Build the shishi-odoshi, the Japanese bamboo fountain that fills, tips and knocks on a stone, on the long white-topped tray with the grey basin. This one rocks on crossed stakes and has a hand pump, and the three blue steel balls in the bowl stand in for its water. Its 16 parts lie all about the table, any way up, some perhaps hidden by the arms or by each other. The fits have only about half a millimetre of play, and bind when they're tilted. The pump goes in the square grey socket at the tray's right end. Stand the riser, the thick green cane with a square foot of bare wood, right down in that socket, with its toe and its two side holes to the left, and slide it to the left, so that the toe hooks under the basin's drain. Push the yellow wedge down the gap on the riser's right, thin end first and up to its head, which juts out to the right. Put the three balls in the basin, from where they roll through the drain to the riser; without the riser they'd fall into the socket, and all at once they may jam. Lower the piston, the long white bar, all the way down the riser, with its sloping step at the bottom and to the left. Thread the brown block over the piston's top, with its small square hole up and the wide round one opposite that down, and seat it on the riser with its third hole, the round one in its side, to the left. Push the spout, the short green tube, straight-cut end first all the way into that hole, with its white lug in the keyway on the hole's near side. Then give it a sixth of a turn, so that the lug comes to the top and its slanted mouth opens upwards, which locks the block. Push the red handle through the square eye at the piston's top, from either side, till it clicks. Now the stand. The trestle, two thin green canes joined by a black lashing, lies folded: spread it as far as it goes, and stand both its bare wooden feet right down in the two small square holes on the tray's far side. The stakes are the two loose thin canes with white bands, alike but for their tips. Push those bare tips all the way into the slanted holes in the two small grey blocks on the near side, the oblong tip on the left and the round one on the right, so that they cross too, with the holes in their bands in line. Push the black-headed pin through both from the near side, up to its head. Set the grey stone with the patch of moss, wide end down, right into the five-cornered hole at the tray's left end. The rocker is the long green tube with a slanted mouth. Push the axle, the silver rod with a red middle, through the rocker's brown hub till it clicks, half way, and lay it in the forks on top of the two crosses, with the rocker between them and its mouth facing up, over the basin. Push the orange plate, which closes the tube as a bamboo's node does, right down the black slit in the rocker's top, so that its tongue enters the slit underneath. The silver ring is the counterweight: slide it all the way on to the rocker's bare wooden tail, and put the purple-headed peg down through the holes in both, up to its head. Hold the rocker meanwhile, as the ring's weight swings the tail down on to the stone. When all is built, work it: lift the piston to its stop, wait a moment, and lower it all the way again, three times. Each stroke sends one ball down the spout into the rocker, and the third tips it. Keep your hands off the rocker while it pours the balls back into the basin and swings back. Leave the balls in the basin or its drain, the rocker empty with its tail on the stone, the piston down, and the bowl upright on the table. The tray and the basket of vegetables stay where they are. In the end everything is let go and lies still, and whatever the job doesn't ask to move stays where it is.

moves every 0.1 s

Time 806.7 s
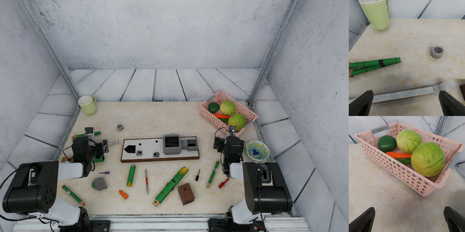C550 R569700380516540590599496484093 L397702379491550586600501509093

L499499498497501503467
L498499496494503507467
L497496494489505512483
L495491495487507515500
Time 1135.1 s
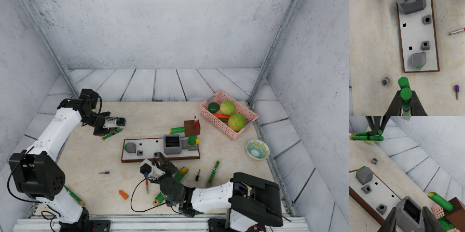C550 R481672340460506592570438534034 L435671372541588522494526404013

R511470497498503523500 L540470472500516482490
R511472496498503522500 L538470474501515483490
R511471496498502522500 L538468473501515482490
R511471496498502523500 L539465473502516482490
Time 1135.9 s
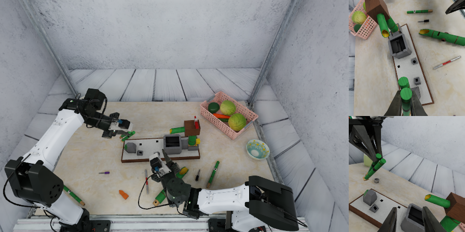C550 R484661337461496592587466536034 L453659360566574509479530407013

R509472497498502520500 L535463475502516482490
R508473497499501519500 L536462473502517481490
R507475498499501517500 L532464475502515482490
R506478499500501513500 L533464475501516482490
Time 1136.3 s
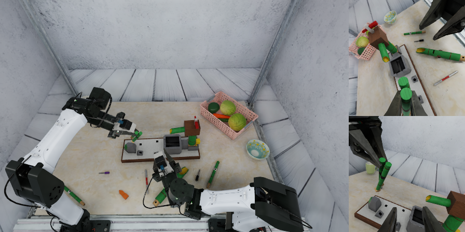C550 R485657336461493592591479537034 L464650353578563499470535411013

R505481500500502510500 L533462474501516481490
R504483500500502508500 L530465477501515483490
R504483500501502507500 L528469478499515484490
R503483500501501507500 L525474481499513485490
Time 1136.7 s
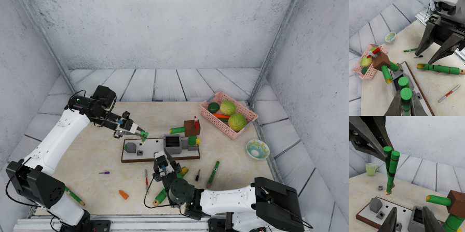C550 R486657336462492592591482536034 L472642347584553490464541416013

R503483501501501507500 L523477484498513486490
R503485500501501506500 L520481486498511488490
R502490500500501504500 L515485491498509490490
R502496500 L513487491498508491490
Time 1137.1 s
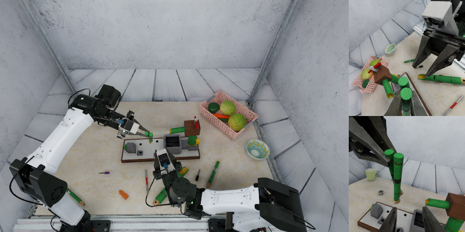C550 R486652336464489593593487535034 L476638343587546482461544419013

L512487492498507492490
R500502500 L512487492498507492490
R499503500 L512488492498507493490
R499503500 L511488493498506493490
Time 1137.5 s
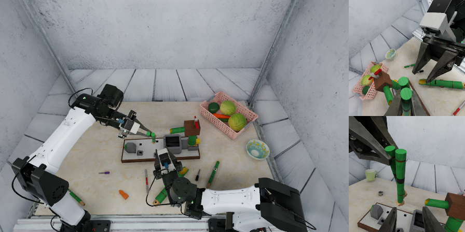C550 R487652336464490593593488535034 L479636342588542478459545421013

R499503500 L511489493498506493490
L510490494498506493490
L508491496499505494490
L506493497499504495490
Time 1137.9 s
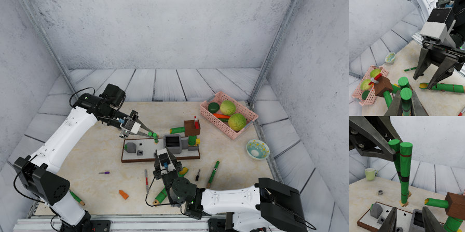C550 R487653336464490593593487535034 L480634340588540476458546421013

L505494497499503496490
L505494497498503496490
L505494497499503496490
L504495498499503497490
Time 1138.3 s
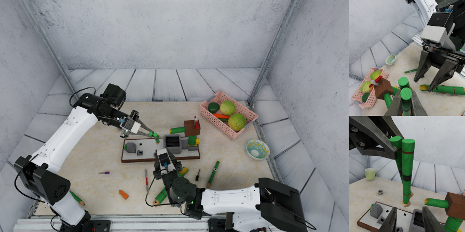C550 R487653336464490593593487535034 L481634340589538475458546422013

L502497499
hold
hold
hold
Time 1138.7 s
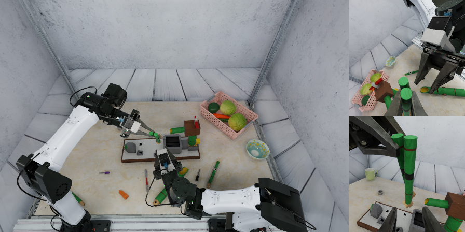C550 R487653336464490593593487535034 L481633340589537473457546422013

hold
hold
hold
hold
R497498508501501500500
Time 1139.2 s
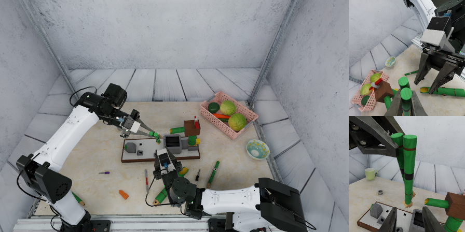C550 R487653336464490593593487535034 L481633340589537473457546422013

R495497515501502501500
R494496515
R495494516
R496493514
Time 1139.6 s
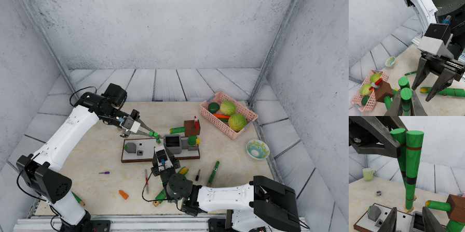C550 R485653340466490593593486533034 L481633340589537473457546422013

R495493514
R495495513
R495497511
R496499508
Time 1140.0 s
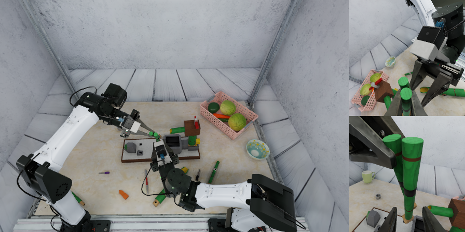C550 R484651343466489593594488533034 L481633340589537473457546422013

R496499509
R496499510
R497498510
R497499507
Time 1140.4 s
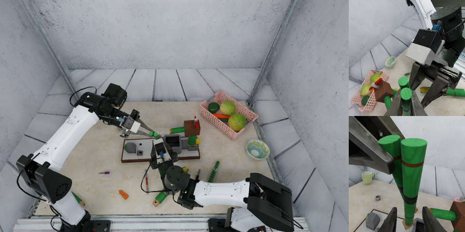C550 R483651345466489593594488533034 L481633340589537473457546422013

R498501505
R498501504
R499501504
R500501504
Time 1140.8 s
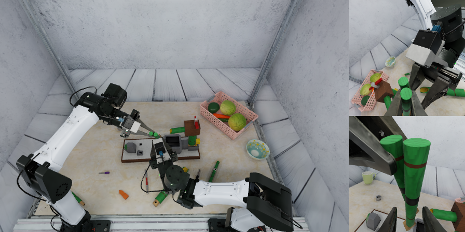C550 R483651346465489593593488533034 L481633340589537473457546422013

R500500504
R500500503
hold
hold
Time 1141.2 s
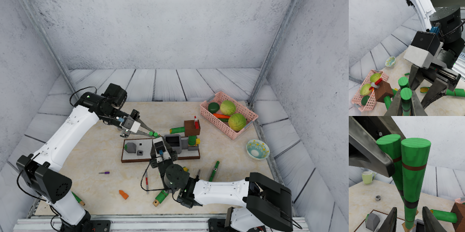C550 R483651346465489593593488533034 L481633340589537473457546422013

hold
hold
R500500500500501500466
R500500500500501500466
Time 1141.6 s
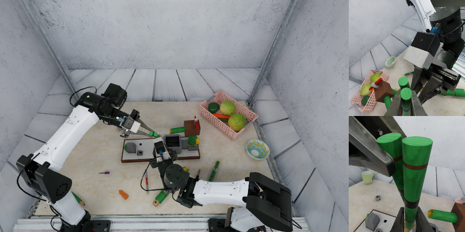C550 R483651346465489593593488533014 L481633340589537473457546422013

R500500500500501500486
R500500500500500500488
R500500500500500500488
R500500500500500500489
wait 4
R499500499497499502490
R498500498494498505490
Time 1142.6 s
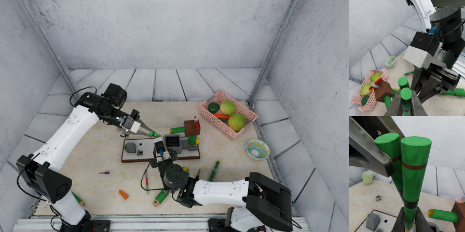C550 R482651347465490593594489534013 L481633340589537473457546422013

R497501497489497509490
R498501496485495512490
R498501495482495514490
R498501494481494515490
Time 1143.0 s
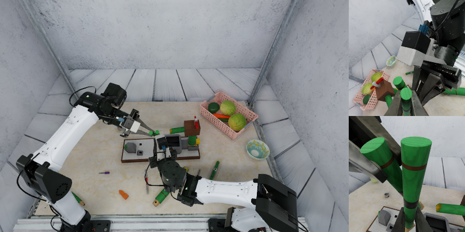C550 R481651346462498593593504538013 L481633340589537474458547423013

R498501494480494516490 L501501498
R498501494479494516490 L501501498
R498501493479493517490 L501501498
R498500493479493517490 L500501498
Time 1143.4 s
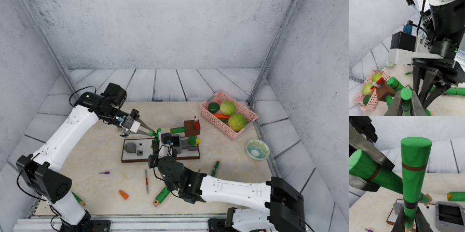C550 R480651344456510589588526540013 L481633340589537474458547423013

R498500493479493518490 L500501498
R498500493479493518490 L500502498
R499499494480494517490 L500501498
R500499495481494516490 L500501498
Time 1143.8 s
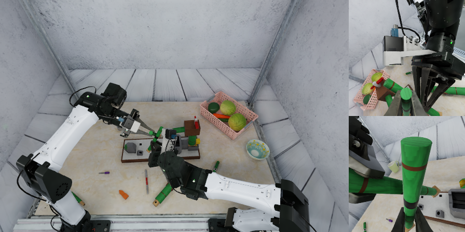C550 R478651342448519584580547539013 L481633340589537474458547423013

R501499495483495514490 L500501498
R501499496485496512490 L500501498
R501499497488497510490 L500500497
R502499498491498508490 L500500497
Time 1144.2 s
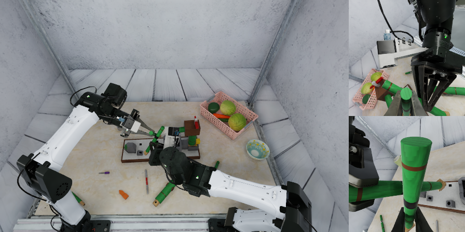C550 R477651341442524578572560535013 L481633341589537474458546422013

R503499499494499505490 L500499497
R504497500496500505490 L500498498
R504496501497501504490 L500497498
R505496502498501504490 L500497498
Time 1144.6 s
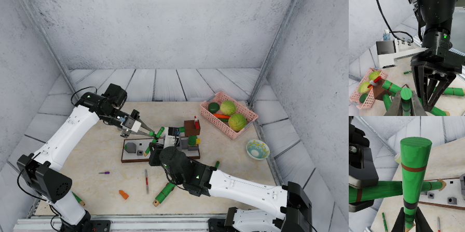C550 R477651340441526577571561534013 L481634340589538473457544421013

R505496502498501504490 L501497498502501498490
R505496502499502504490 L501497499502501498490
R504496502499502504490 L501497499502501498490
R504496503499503503490 L500496500502500498490
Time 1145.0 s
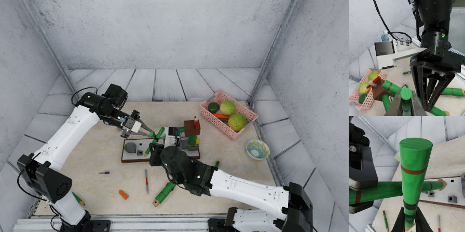C550 R477651340440527575571562534013 L481634340588538473457543421013

R504496503500503503490 L500496500502500498490
R503496503500503503490 L500496500502500498490
R503495503500503503490 L500496500503500498490
R503495503500503503490 L500496500503500498490
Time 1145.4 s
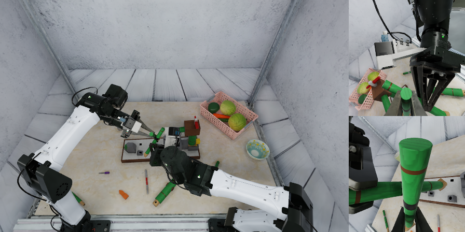C550 R477652339440528575571562534013 L481634340589537472457543421013

R503495503500503503490 L499496500
R502494503501502503490 L499495499
R502494503501502503490 L499495499
R502495503501502503490 L499496499
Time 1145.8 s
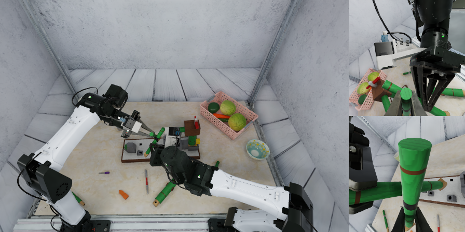C550 R477652339440528575571562534013 L482634340589537472457544421013

R502495503501502503490 L499496499
R502495503500502503490 L499496499501500499514
R501495503500502503490 L499497500501500499514
R501497502 L499498500500500500511
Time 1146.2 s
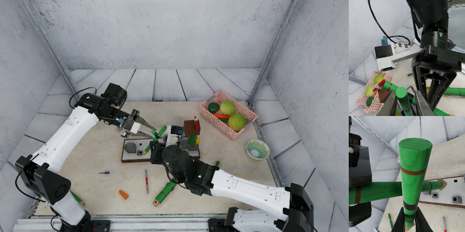C550 R477649340440524576566568531013 L482632340590535474458552425026

R501504499502500495490 L497504500495499503500
R501506499502499493490 L497506499492498504500
R501507499502499493490 L497506499492498504500
R502507500502500493490 L497506499492498504500
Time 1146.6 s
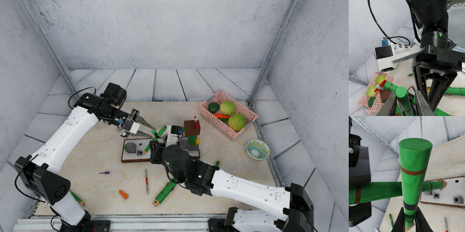C550 R477649340440524576566568532013 L482632340590535474458552425026

R502506500502500494490 L498506500493499504500
R501505500501500495490 L499505500495499503500
R501504500500500497490 L500505502497499502500
R502504501 L501505503
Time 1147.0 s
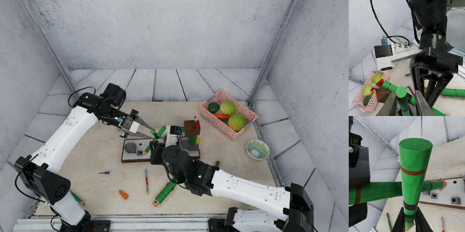C550 R477649340440524576568565533013 L481632339589536473458547423026

R501504501 L501505503
R501504500 L501505503
R501503500 L501504503
R500502500 L501504503
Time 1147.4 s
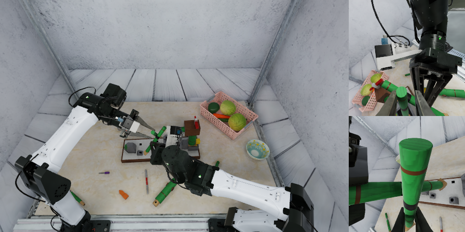C550 R478650340441525576569564533013 L481632339589536473458546422026

L501504502
L501503502
L501502502
R498498500 L501501502
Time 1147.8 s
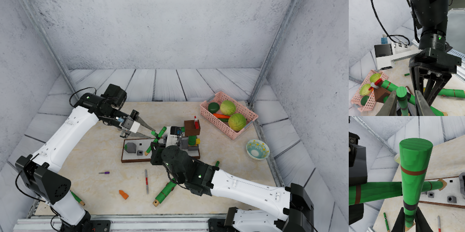C550 R478651340441527576570563532013 L481633339589536473458546422026

R498498500 L501500502
R498498500
R497498499
R497498499
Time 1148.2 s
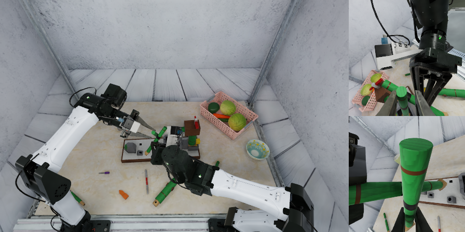C550 R478651341441526577570564532013 L481633340589536473458546422026

R497498499 L491498504500500501500
R497498499 L482496507499499502500
R498498499 L471494508497497504500
R497499498 L463493507496493505500
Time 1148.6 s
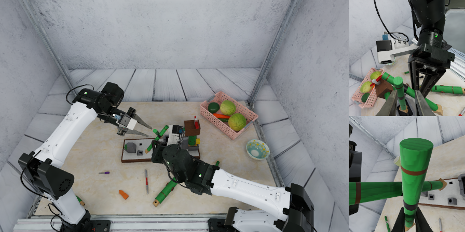C550 R479650342443525578570565530013 L478632341589537473458545421026

R495501495501497498490 L473495502498494503500
R493503492500495497490 L485498497498497503500
R494504493500495497490 L493498494
R494504493500496497490 L495497494
